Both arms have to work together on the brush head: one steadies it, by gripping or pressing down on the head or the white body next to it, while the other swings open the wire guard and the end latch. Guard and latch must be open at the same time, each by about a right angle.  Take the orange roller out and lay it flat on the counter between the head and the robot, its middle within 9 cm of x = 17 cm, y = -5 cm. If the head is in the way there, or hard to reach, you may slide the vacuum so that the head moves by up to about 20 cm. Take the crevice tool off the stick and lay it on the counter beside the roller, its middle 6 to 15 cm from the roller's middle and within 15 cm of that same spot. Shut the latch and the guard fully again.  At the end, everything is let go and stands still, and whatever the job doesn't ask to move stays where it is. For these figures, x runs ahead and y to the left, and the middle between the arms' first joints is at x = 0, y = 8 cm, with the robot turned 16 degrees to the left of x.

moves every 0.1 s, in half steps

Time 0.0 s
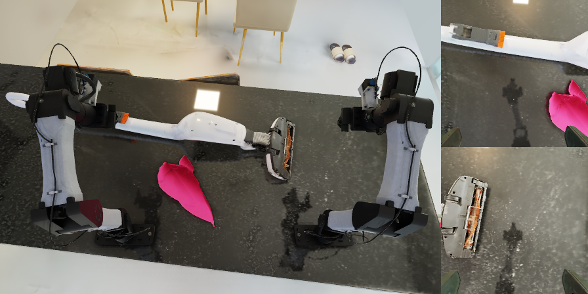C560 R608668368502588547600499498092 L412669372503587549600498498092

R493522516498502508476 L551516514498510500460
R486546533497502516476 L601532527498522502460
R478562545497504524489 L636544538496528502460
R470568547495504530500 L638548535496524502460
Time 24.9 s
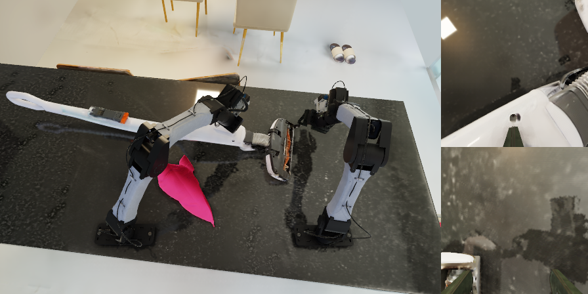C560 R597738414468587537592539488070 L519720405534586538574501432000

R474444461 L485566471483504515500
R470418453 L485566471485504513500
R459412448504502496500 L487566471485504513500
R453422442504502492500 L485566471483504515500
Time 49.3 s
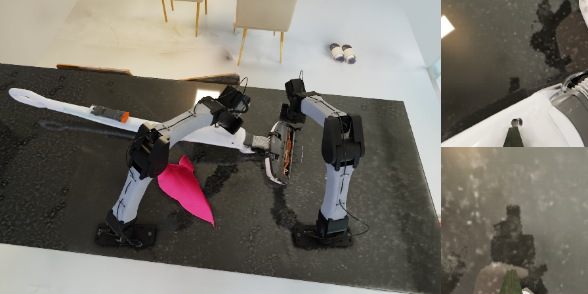C560 R581737420510593536597499477000 L519721403534587536573500431000

R537534444494512500500 L483562481487502513500
R545520430496518500500 L483562481487500513500
R540508418496520502500 L483560483487502513500
R532502416496520502500 L483558483487500513500
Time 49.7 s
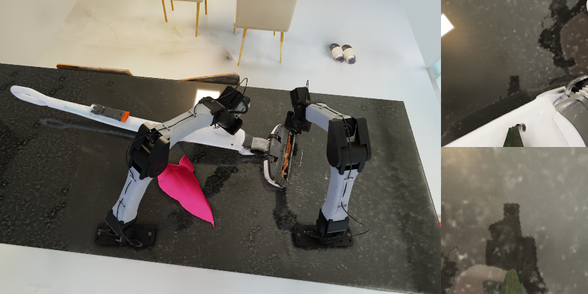C560 R587740412514593534595498468000 L519722403534587535573500431000

R528500417496522502500 L485556485489500513500
R524500423498522504500 L485554487489500513500
R517500431500518504500 L487552487488500511500
R511498441500516504500 L487552487488500511500
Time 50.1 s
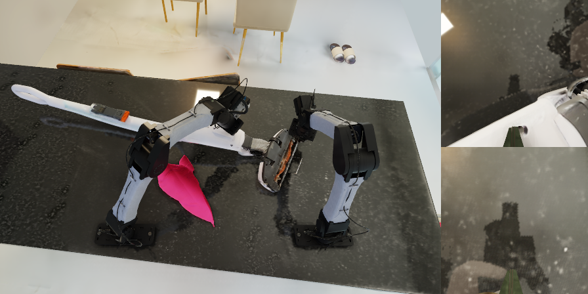C560 R591740403518593532591496459000 L519722403534587535573500431000

R506498456500510504500 L487552487488500511500
R502498462500508504500 L487552487490500510500
R502498462500506504500 L487552489490500510500
R502498462502506504500 L487554487488500511500
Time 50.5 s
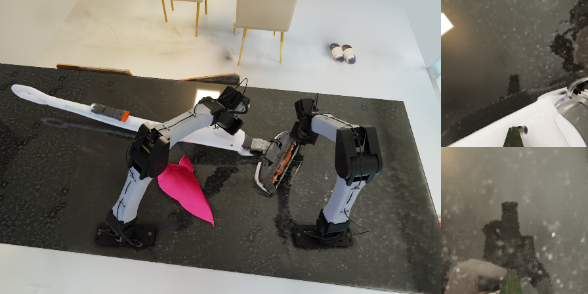C560 R592740399520593530589496454000 L519722403534587535573500431000

R502498464502506504500 L487554487488500511500
R500498466502506504500 L487552487488500511500
R500498466500506504500 L487552487490500510500
R502498466500506504500 L487554489490500510500
